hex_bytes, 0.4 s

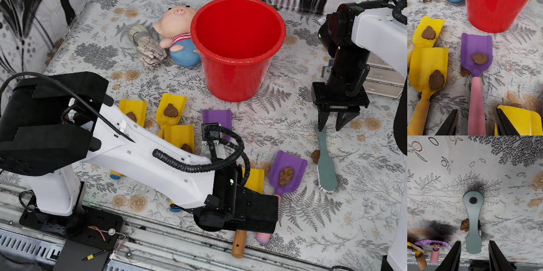R 262 661 422, -2 96 -28, 100 -1 -9, 34. L 17 663 330, 6 63 77, 99 -11 1, 42. Camera 729, -1 86 51, 100 1 0

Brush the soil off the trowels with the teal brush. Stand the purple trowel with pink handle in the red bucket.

8117D68687F580D7D3A397C37EB82D7AC7F57979C8
